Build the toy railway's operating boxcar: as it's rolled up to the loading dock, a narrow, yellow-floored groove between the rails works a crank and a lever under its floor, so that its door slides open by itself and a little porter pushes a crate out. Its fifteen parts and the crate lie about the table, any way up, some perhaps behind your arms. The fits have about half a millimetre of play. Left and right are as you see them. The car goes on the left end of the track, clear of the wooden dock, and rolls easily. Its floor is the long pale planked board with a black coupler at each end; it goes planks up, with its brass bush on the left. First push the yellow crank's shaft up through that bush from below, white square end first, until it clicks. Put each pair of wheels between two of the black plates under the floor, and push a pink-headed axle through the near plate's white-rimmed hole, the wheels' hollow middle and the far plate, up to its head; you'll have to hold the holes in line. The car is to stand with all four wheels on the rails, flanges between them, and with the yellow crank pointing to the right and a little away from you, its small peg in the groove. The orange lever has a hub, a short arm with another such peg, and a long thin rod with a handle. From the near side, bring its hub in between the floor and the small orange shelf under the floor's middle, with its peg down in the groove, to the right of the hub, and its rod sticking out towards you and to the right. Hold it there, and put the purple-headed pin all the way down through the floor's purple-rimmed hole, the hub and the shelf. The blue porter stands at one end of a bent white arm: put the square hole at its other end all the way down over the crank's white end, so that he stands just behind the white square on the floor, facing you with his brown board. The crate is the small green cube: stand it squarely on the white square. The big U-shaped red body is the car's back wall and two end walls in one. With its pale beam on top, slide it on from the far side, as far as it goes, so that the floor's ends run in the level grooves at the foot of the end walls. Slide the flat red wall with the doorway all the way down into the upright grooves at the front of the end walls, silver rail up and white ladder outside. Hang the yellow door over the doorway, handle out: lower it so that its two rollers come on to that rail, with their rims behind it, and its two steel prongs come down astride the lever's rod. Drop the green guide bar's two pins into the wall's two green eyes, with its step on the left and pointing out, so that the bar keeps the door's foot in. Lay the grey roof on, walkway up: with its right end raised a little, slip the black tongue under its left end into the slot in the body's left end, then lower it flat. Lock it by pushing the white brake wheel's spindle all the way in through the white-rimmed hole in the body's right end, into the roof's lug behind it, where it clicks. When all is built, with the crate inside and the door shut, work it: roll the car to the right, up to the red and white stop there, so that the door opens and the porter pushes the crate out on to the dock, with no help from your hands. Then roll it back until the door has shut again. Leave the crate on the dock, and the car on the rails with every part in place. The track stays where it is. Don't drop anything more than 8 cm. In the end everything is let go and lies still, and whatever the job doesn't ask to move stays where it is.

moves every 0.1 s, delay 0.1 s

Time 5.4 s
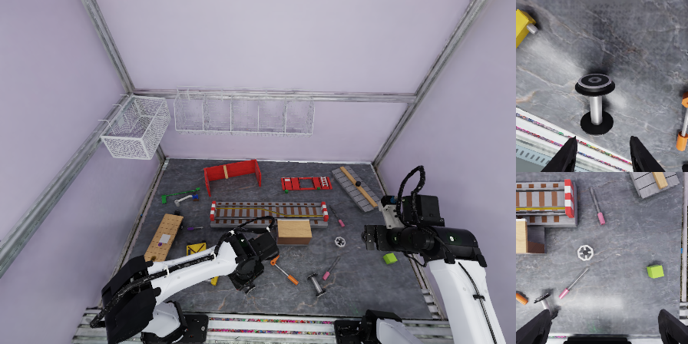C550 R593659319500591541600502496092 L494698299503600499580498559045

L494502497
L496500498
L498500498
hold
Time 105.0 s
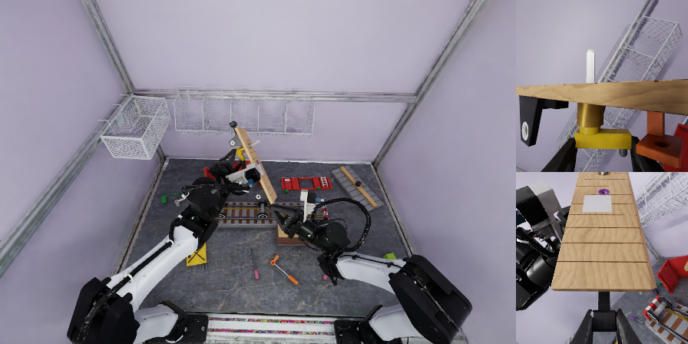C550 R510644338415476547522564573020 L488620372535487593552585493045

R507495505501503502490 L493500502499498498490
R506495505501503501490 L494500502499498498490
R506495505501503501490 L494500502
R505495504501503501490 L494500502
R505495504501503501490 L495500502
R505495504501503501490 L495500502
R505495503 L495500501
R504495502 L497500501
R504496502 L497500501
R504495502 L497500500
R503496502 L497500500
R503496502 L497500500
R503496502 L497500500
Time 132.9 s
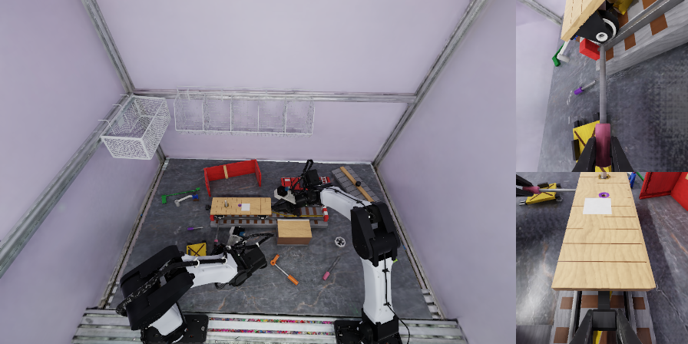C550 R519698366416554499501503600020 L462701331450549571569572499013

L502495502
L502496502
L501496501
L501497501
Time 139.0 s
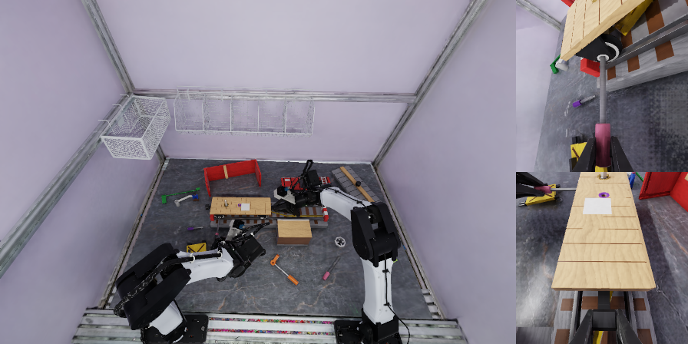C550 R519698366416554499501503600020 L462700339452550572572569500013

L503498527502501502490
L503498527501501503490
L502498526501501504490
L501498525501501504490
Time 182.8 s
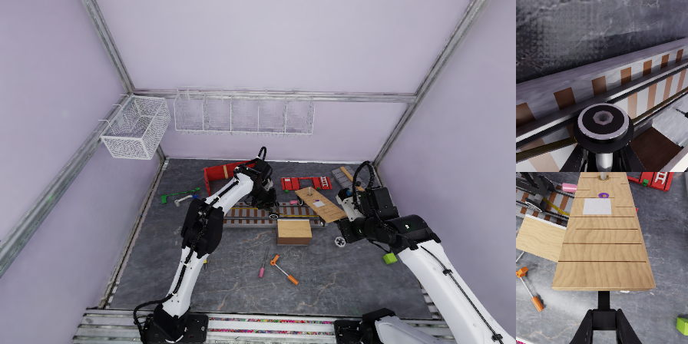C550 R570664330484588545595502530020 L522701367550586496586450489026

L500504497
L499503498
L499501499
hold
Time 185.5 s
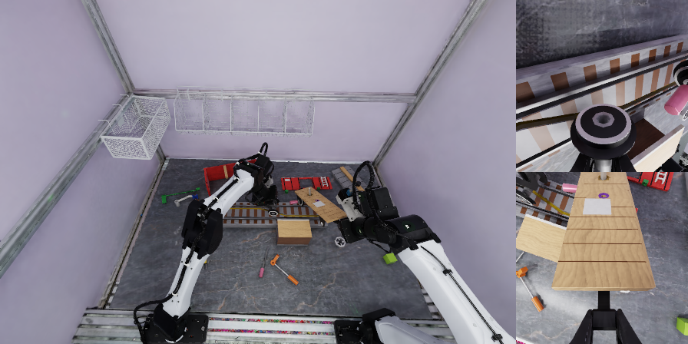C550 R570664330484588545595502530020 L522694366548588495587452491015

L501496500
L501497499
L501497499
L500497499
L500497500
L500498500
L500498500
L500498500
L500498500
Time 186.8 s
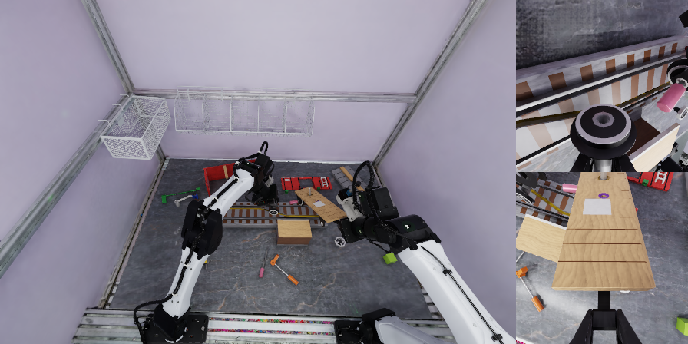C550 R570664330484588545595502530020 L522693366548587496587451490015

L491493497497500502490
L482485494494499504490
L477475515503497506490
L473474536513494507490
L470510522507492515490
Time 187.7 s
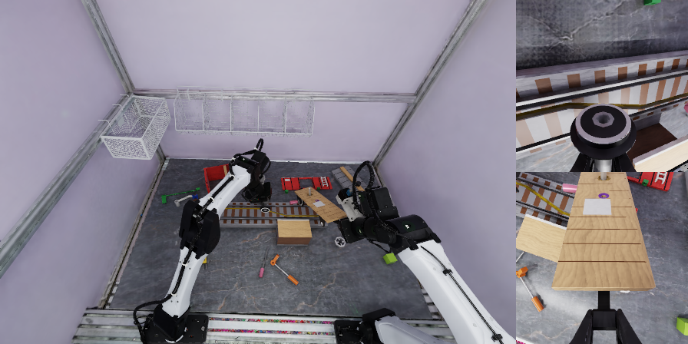C550 R570664330484588545595502530020 L512694367533594499594467498015

L491519501502496508490
L492509504502497505490
L493506503502498504490
L494504503502499503490
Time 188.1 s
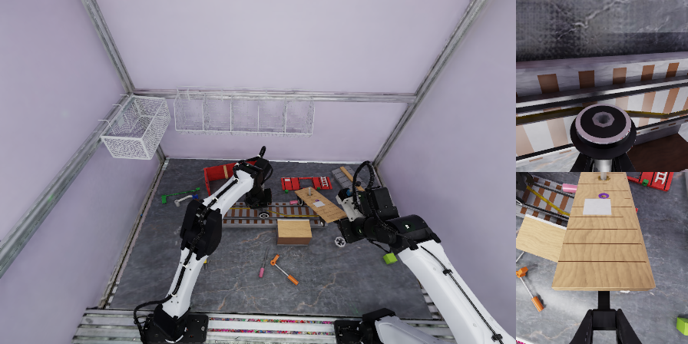C550 R570664330484588545595502530020 L511699366528596499596472500015

L494504502501499503490
L494504502501499503490
L494505502501499503490
L495505501500499503490
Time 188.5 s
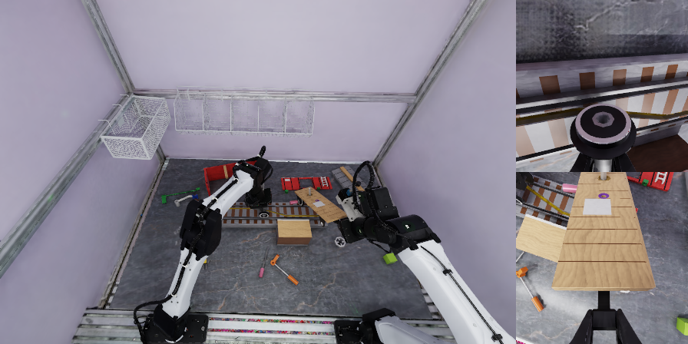C550 R570664330484588545595502530020 L510699366527596500596473500015

L496504501
L498502500
L499502500
hold
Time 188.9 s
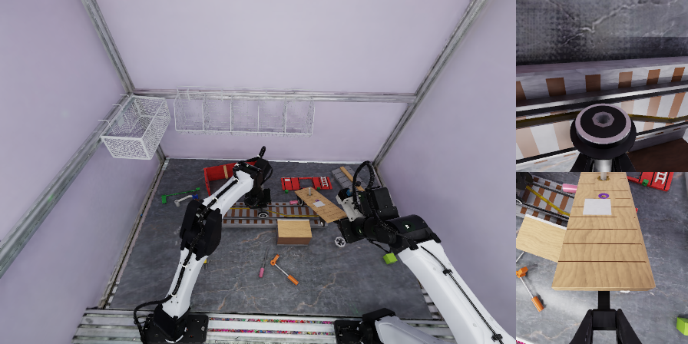C550 R570664330484588545595502530020 L510700367525597501597475500015

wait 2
L500502501500500500490
L501503502
L501505502
L500506502
L500508501
L499510500
L499510499
L499507499
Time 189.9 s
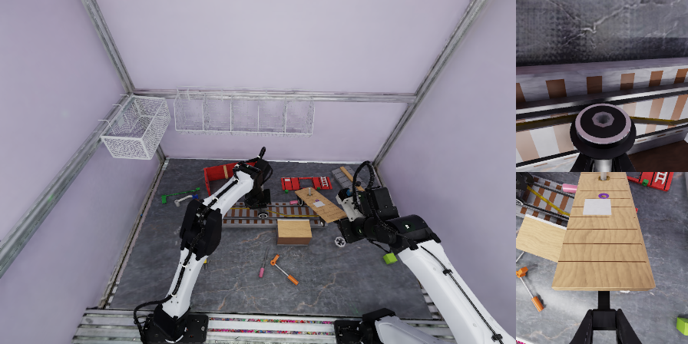C550 R570664330484588545595502530020 L510701367525597501597475501015

L500504500
L500503500
L500503500
L500503500
L499503500
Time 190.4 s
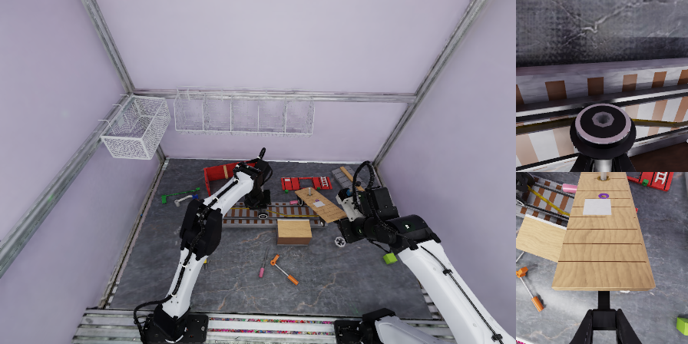C550 R570664330484588545595502530020 L510702367525597501597475501015

L499502500
hold
hold
L500501500499501500520
L500501500499501500520
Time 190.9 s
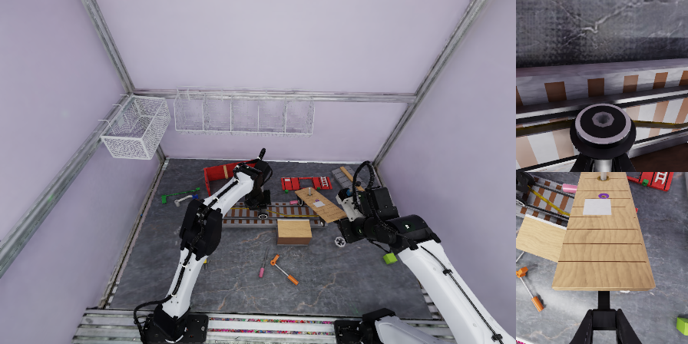C550 R570664330484588545595502530020 L510702367525597501597475501016

L499501500500500500517
hold
hold
hold
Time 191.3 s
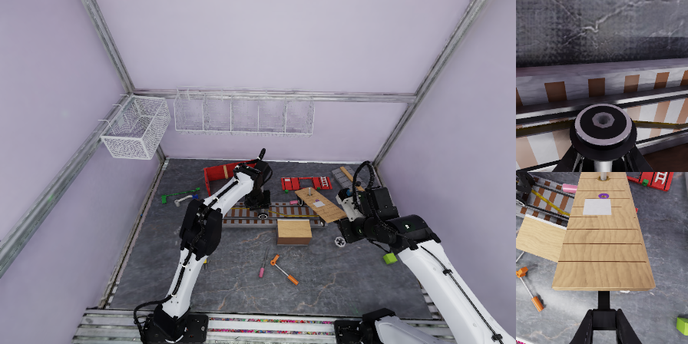C550 R570664330484588545595502530020 L509702366525597501597475501034

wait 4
L497494497499500501500
L494489494498500501500
L491482491496500502500
L489474489496500502500
L491461498502500502500
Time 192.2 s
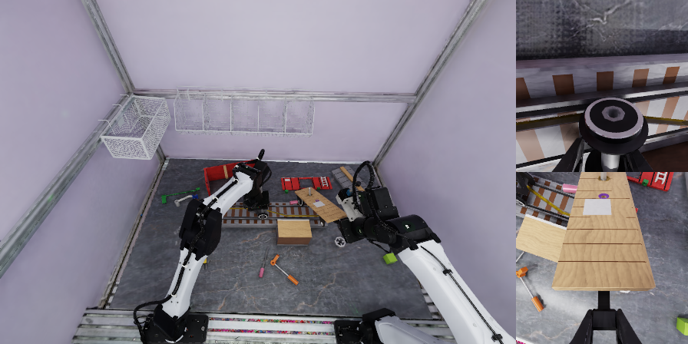C550 R570664330484588545595502530020 L507702365523597498597477501034

L493454505507501502500
L501452508518502505512
L507454507527502508512
L508464494531502510517
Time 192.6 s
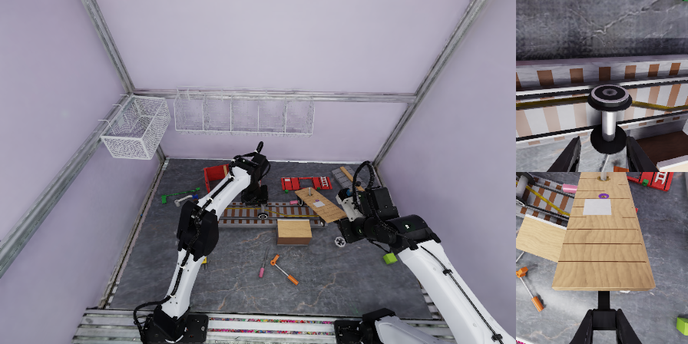C550 R570664330484588545595502530020 L505690367519598508598481499045

L512473485533502511511
R489493505498493502490 L507482482534499510515
R478487510496486505490 L501485486536496507510
R457476527498473509490 L494487487537493504515
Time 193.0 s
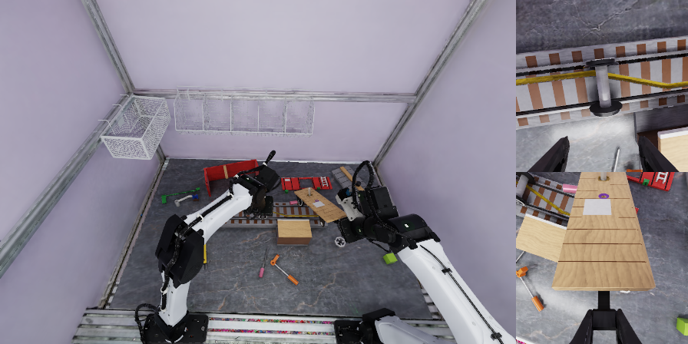C550 R569663331483589543595503532020 L506687356511595530599493488062

R439467539502462513490 L491486487538492501510
R428471548507455517490 L487487485538491498515
R423479549510451519490 L484488483538491495510
R422496546513449521490 L478493481536490493511
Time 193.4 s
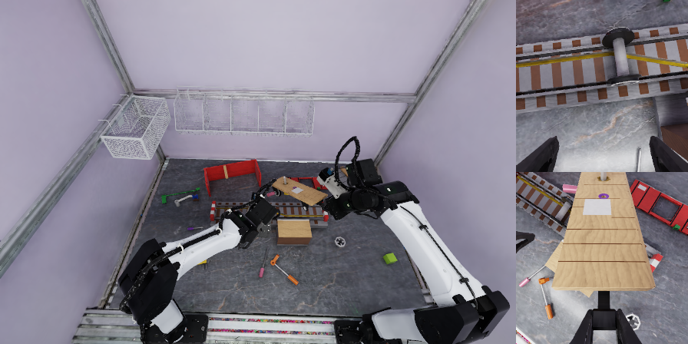C550 R555657347463586536580510559020 L499690345505582556599502488081

R421507544516448522490 L473497479535490492506
R423521536519448525490 L473502481529490493500
R426529530521449527490 L473506482524491494500
R436535515519454527490 L482504491517493495500
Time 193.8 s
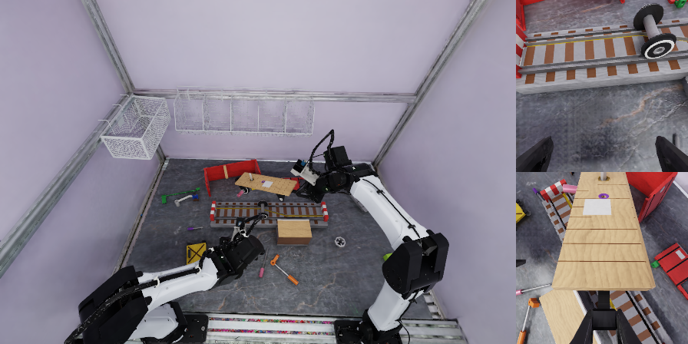C550 R536667364438576522546511588020 L486696333503566575600504492089

R445538504517459527490 L487504496512494497500
R460529494512468523490 L497497503509496496500
R471524485507475520490 L502493504507497496500
R481516481500482515490 L504492504505498496500
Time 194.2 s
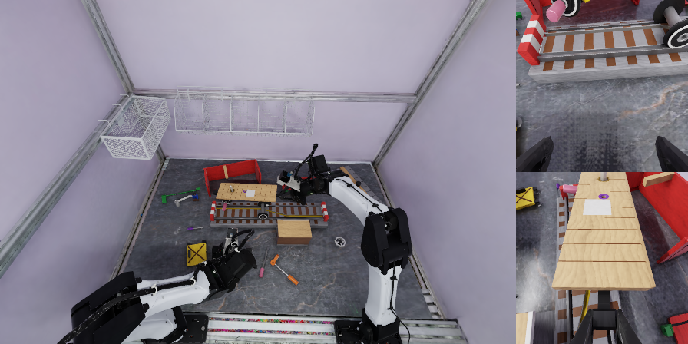C550 R524684371424564511514500599020 L481700331501559580600504496089

R486510479496487513490 L504493503504498497500
R488503479493490511490 L503494502504498498500
R490499478492492511490 L503494502504498498500
R490498478491492510490 L502495502503498498500
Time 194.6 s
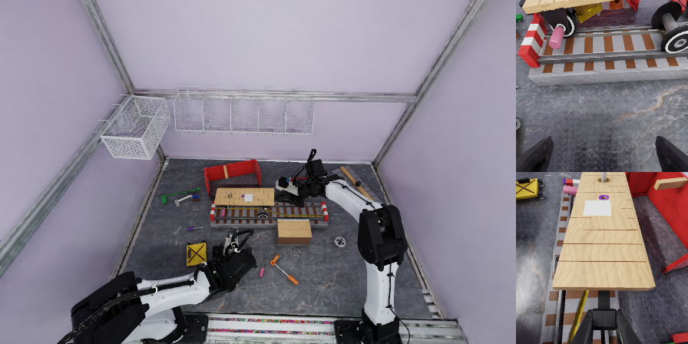C550 R523689372422561509507494600020 L481699331502558582600503496089

R491498477490492510490 L501497502
R491497477490493509490
R491497477489493509490
R491498478490493509490
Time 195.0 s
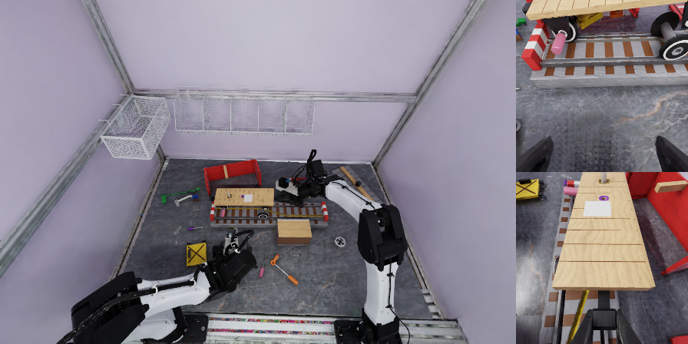C550 R522689371421560509506494600020 L482698332501556583600501498089

R492497481491494508490
R494496485493495507490
R495496490495496506490
R497495493497498505490
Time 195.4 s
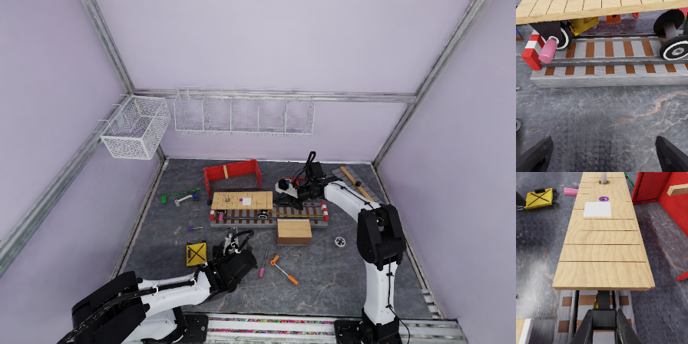C550 R521689368418557502503500600020 L482698332501556583600501498089

R498496496498498503490
R499497499
R500497501
R500497503
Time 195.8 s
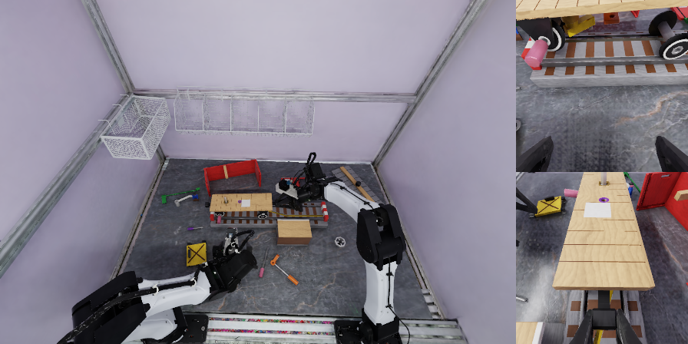C550 R520688365416554499501504600020 L482698332501556583600501498089

R500498504
R500497504
R500497504
R500497503
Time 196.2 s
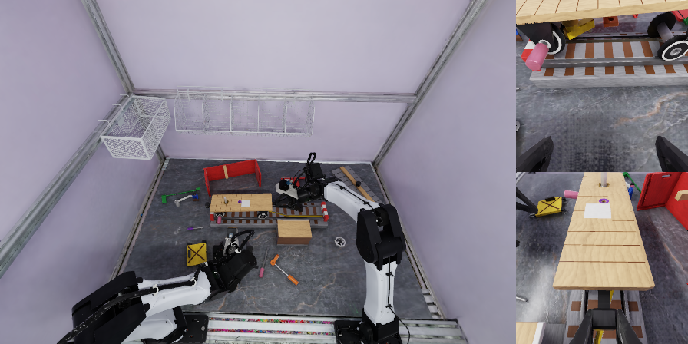C550 R520688365416554498501504600020 L482698332501556583600501498089

R500498503
hold
hold
hold
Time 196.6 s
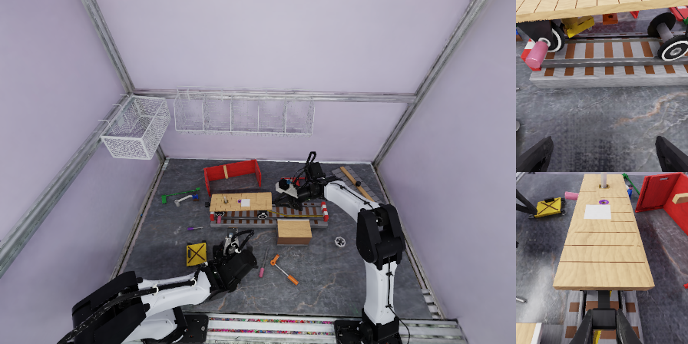C550 R520688366416554499500503600020 L482698332501556583600501498089

hold
hold
hold
hold
hold
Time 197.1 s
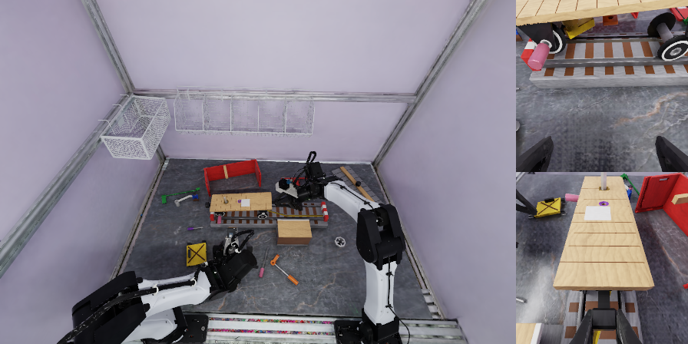C550 R519687366416554499500502600020 L482698332501556583600501498089

hold
hold
hold
hold
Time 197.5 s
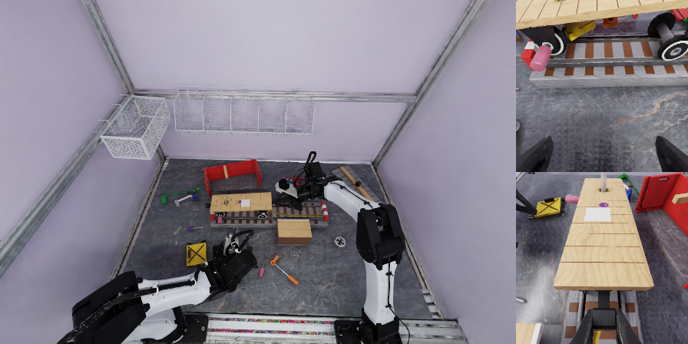C550 R519688366416554499500503600020 L482698332501556583600501498089

hold
hold
hold
hold
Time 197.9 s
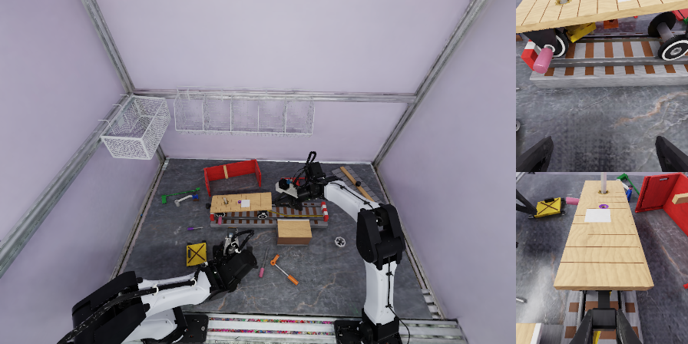C550 R519688366416554499500503600020 L482698332501556583600501498089

hold
hold
hold
hold
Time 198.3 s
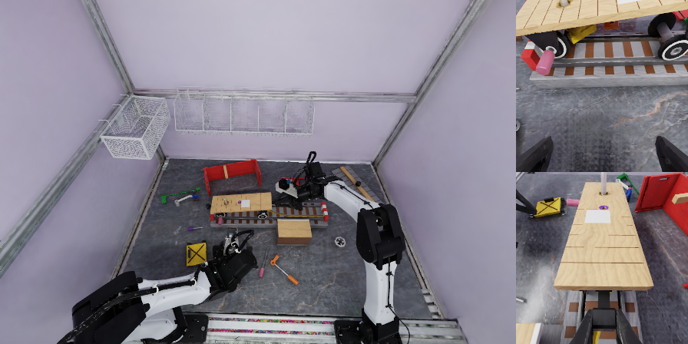C550 R520688366416554499501502600020 L482698332501556583600501498089

hold
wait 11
R498501500501500501490
R496502500501500503490
R495504498500500503490
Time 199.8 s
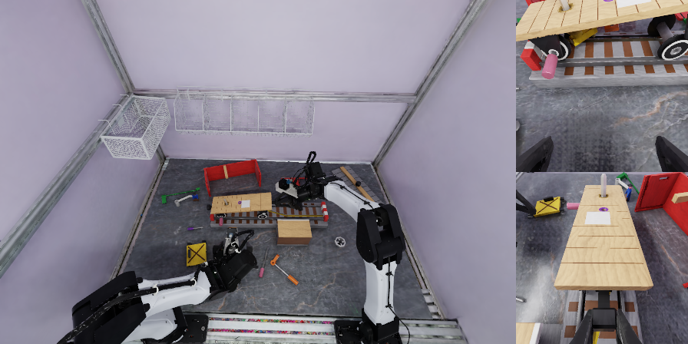C550 R519688366416554499501502600020 L482698332501556583600501498089

R496506496498501502490
R498505495497501502490
R499503496498501502490
R499501497
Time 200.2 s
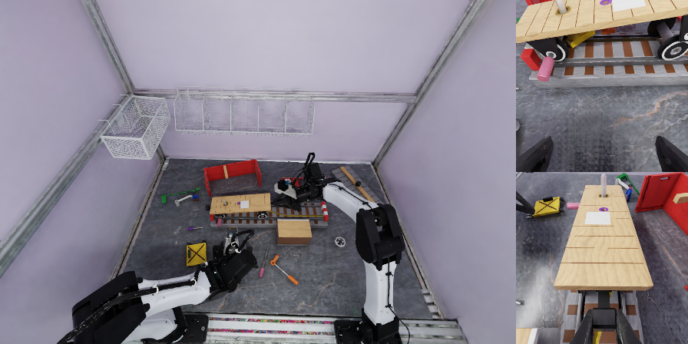C550 R519689366416554500501502600020 L482698332501556583600501498089

R499500497
R499499498
R499499498
R499498498
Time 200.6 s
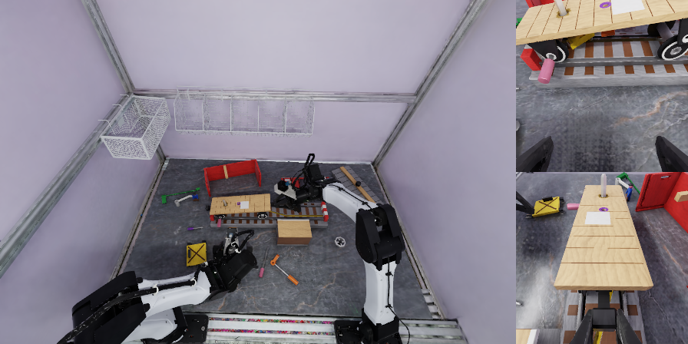C550 R518690366415553500501503600020 L482698332501556583600501498089

R499497498
R500496499
R500496499
R500496499
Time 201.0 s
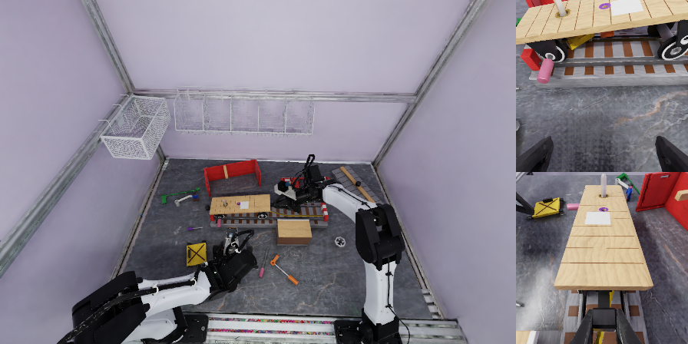C550 R518690366415552500502503600020 L482698332501556583600501498089

R500496499
R500496499
R500496499
R500496499
R500496499
R500497499
R500498499
